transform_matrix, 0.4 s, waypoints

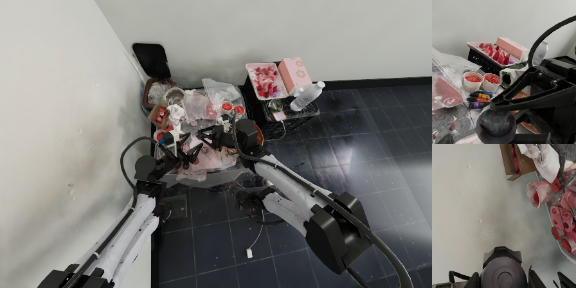R 295 19 179, 36 90 -25, -31 -14 -94, 39. L 274 51 185, 62 -78 -5, -74 -60 30, 75. Camera 112 2 654, 28 -8 -96, -11 -99 5
right matrix: 0.881 -0.311 0.357 0.295 -0.413 -0.135 0.900 0.019 -0.232 -0.941 -0.248 0.179; gripper: 0.039
left matrix: 0.270 -0.737 0.620 0.274 0.148 -0.605 -0.783 0.051 0.951 0.303 -0.054 0.185; gripper: 0.075

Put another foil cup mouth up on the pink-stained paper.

right matrix: 0.881 -0.311 0.357 0.295 -0.413 -0.136 0.901 0.019 -0.232 -0.940 -0.248 0.179; gripper: 0.032
left matrix: 0.270 -0.723 0.635 0.288 0.158 -0.618 -0.770 0.038 0.950 0.308 -0.053 0.183
